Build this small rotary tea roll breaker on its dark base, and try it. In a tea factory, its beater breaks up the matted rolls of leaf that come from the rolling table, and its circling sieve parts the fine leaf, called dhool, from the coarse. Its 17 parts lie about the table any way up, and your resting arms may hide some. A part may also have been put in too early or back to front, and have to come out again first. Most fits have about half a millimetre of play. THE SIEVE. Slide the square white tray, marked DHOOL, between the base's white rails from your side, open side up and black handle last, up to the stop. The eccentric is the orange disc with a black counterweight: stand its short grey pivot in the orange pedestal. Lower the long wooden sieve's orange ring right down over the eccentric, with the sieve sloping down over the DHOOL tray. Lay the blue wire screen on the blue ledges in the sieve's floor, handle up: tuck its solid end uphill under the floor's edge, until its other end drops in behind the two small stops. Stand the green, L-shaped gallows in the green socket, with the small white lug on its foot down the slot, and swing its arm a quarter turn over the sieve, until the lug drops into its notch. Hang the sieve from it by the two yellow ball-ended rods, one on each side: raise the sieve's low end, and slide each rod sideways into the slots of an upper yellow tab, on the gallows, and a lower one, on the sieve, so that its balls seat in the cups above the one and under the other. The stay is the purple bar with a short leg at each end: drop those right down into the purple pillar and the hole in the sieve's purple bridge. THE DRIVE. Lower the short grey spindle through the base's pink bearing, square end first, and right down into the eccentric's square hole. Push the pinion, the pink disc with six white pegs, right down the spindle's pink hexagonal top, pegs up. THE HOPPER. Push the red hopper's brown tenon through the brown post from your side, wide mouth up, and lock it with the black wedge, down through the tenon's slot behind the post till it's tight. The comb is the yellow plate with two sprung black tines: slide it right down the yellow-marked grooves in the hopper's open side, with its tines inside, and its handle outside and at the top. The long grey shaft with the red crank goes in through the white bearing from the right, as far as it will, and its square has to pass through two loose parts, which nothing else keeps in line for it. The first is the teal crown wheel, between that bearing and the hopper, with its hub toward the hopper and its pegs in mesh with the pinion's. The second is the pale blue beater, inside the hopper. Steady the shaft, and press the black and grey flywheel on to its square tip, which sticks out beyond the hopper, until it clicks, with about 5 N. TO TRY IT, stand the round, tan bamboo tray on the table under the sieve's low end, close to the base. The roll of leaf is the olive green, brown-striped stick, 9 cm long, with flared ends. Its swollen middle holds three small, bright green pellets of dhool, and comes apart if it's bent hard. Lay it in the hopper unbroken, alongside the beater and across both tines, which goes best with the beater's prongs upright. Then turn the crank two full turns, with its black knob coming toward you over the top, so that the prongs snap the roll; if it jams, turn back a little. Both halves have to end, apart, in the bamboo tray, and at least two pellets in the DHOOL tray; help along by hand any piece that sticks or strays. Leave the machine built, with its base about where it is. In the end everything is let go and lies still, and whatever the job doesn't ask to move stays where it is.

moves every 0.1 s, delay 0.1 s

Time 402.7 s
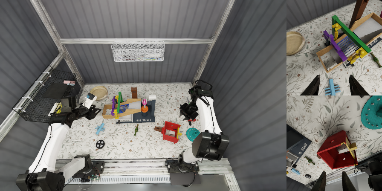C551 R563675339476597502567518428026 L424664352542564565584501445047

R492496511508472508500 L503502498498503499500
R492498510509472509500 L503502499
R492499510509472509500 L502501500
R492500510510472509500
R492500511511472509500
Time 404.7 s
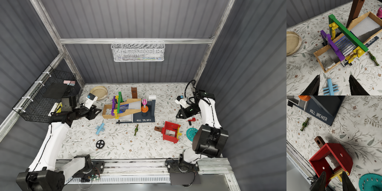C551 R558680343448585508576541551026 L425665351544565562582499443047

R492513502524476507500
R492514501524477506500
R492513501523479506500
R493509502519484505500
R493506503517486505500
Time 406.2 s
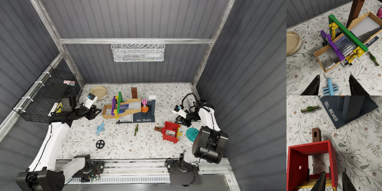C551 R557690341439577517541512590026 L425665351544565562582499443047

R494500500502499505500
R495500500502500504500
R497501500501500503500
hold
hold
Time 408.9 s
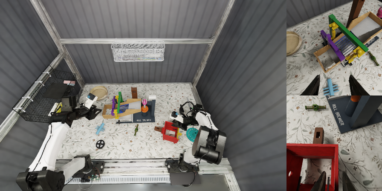C551 R551699340433571520528500596026 L425665351544565562582499443047

R493507506
R493506506
R493506506
R493506505
R495504505
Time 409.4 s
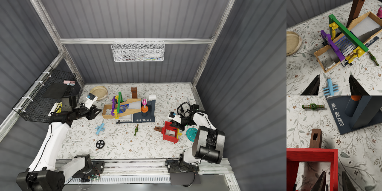C551 R549701341433571520528499596026 L425665351544565562582499443047

R497503504
R498501503
R498501502
R498501501
R498501501
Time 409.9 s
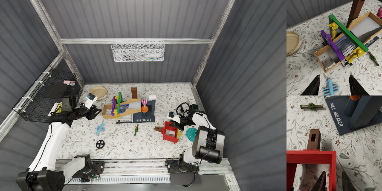C551 R548702341433571521529499596026 L425665351544565562582499443047

R498501501
hold
R500501500500500500474
R500501500500500500474
R500501500500500500490
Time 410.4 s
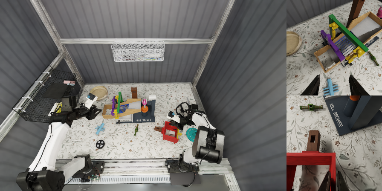C551 R548702342433571521530499596008 L425665351544565562582499443047

hold
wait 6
R500489500 L510497504502505495500
R500478499 L521494508504509489500
R498465493500503499496 L529491510505514484500
R496452489501507499496 L534490510506516481500
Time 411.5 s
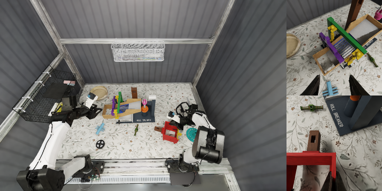C551 R548701341433571521530500595006 L427664353548562562580497440047

R496456488501507500496 L530492506504515484500
R491459482498512501496 L531493505504516484500
R488464478495515502496 L532493505503517483500
R487468478495515502496 L529494504502515485500
R485468477495517503496 L532493504502517484500
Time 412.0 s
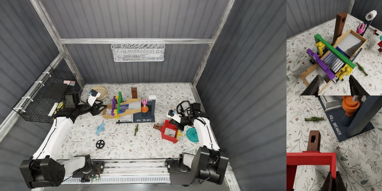C551 R544684335437570533539492592006 L438660358570547555566487426047

R484471478493519503496 L535491504502519482500
R482470481493521503496 L536490504502521482500
R483467485494522503496 L534489504502521483500
R484467491494523502496 L530486503503519485500
R486464498496524502496 L528483503504518486500
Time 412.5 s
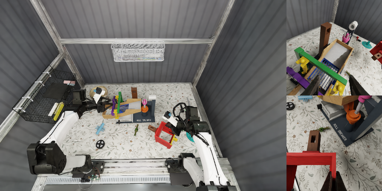C551 R535676326440571537551497586006 L448660362585534540549477416047

R485458504499526502496 L526482502504518486500
R485455509501528502496 L525484502503518487500
R482452515503530503496 L524485501502518488500
R481450522505532504496 L524486501502518488500
R489457524506529504496 L518488498502514491500
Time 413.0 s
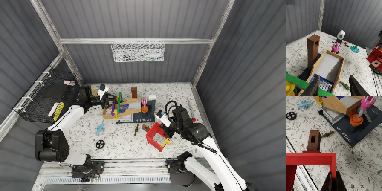C551 R524666321448575541563501578006 L457656365595520525529474408047

R488459530506530505496 L511491496501509494500
R486458532507531505496 L505493494501506496500
R481452530509528506496 L504494495500504497500
R478451534509529507496 L503496495500503498500
R480454538509531507496 L503497495499503498500
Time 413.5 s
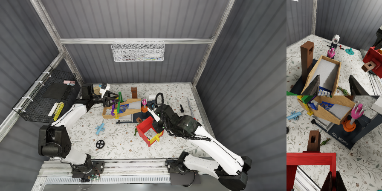C551 R514658326461577550578499562006 L459654365597514518521475406047

R481458537509529507496 L503499496
R482462540509529507496 L502500497
R483464543509529507496 L501501498
R485466542509527507496
R485470545509526506496
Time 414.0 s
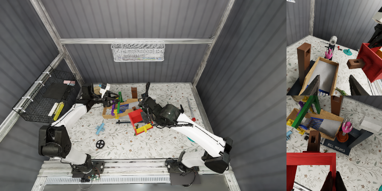C551 R502652339478577560593498537006 L460653364598513515518474405047

R488473544509526506496
R492474540510523505496
R496479539510522505496
R502482535510520505496
R503482534510519505496
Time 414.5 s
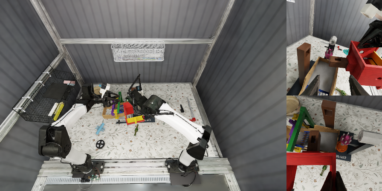C551 R495652350490577563598497518006 L460653364598512515518474405047

R504482530510516505496
R504483525510513504496
R505483521510510504496
R506483520510509505496
R505485520510508505496
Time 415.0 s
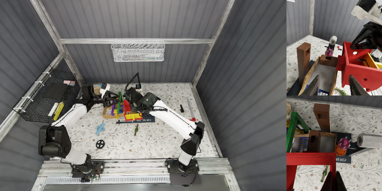C551 R495654354495577564599497511006 L460654364598513515518474405047

R504488521510508504496
R503489519510507504496
R503487519510507504496
R503484518510507504496
R503481517510506504496
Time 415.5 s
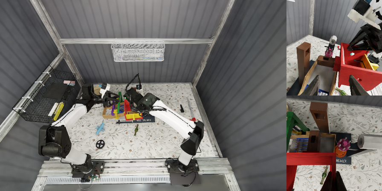C551 R496657356496577564600497509006 L460654364598513515518473405047

R503481516510506504496
R503481516510506504496
R504481515510506504496
R504481515510506504496
R504483513509506503496
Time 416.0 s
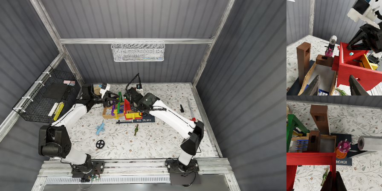C551 R495656358496575566600498508006 L460654364598513515518473405047

R504485509507505502496
R503488505505503502496
R502491502503502502496
R501492501
R500493500
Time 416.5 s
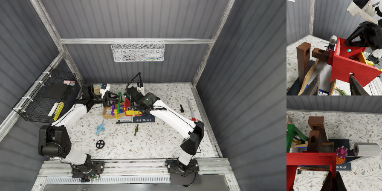C551 R496654360499571570600498504006 L460654364598513515518473405047

R500494499
R500496499
R501499498
R501500498
hold
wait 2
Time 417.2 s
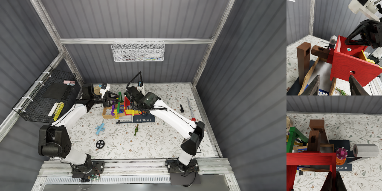C551 R496652360498570571600500503006 L460654364598513515518473405047

hold
R500502499
R500503499
R500502499
R500502499
R500507501
R499511502
R499511503
R499511504
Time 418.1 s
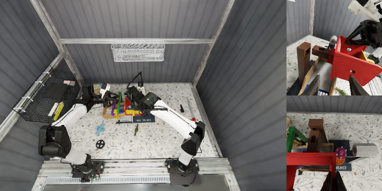C551 R497653360498571571600499503006 L460654364598513515518473405047

R497509505
R497510505
R496508504
R496506506
R495503508
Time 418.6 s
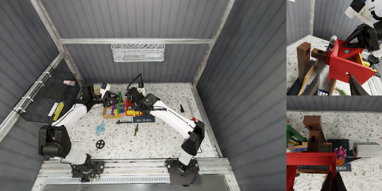C551 R497656361499571571600499502006 L460654364598513515518473405047

R496504507
R495504504
R494505502499497500496
R494505502499497500496
R494505502499497500496
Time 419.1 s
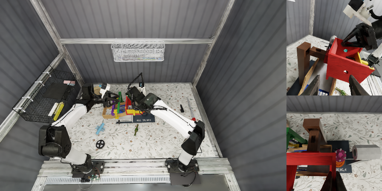C551 R498656363499570571600500501006 L460654364598513515518473405047

R495505502
R495505502
R497505501
R498505501
R499505501
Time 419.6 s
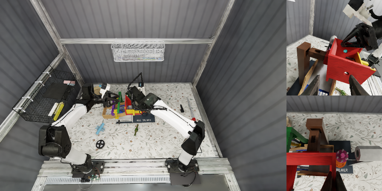C551 R496656363497570571600501504006 L460654364598513515518473405047

R499504501
R499503500
R500503500
R500503500
R500503500
R500503500
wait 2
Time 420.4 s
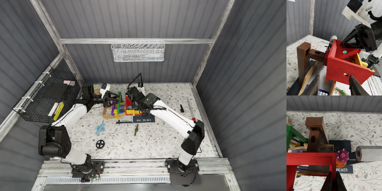C551 R496657363497571570600500504006 L460654364598513515518473405047

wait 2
R500498500
R500497501
R499497502
R499497504
R500496504
R500495503
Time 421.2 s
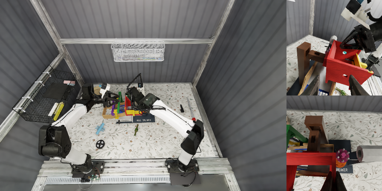C551 R496658363497571570600500504006 L460654364598513515518473405047

R500495503
R500495503
R500495503
R500495503
R499495502
R499495500
R499496499
R500498498
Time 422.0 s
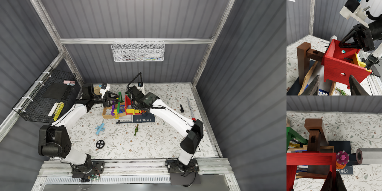C551 R496657364498571571600500504006 L460654364598513515518473405047

R500499498
R501499498
R501499499
R501498499
hold
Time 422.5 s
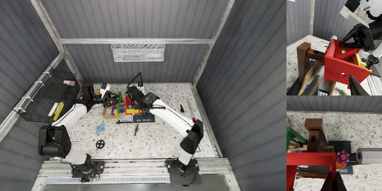C551 R496657364497571570600500504006 L460654364598513515518473405047

R500498499
R501498500
R501498500
hold
hold
R500498500
R500498501
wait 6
R500499501
R500499503
R500499504
R500501505
R500502506500501500496
R499503507
R499502509
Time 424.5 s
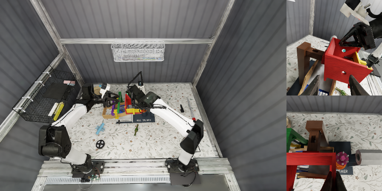C551 R496656365496571570600501504006 L460654364598513515518473405047

R500503510501502500496
R499504510
R499505510
R499505510
R499505510
R499505510
R499506510
R499505509
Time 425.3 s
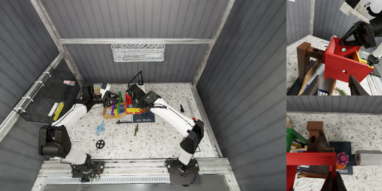C551 R496655365496571570600501505006 L460654364598513515518473405047

R499505509
R499505509
R499505509
R499506509
R499505509
R499505509
R499505507
R499505505501502499496
R499505503
R499505501500501499496
R499505499
R499505497499501498496
R499506497
R500507498499502497496
R500507498499502497496
R500507498499502498496
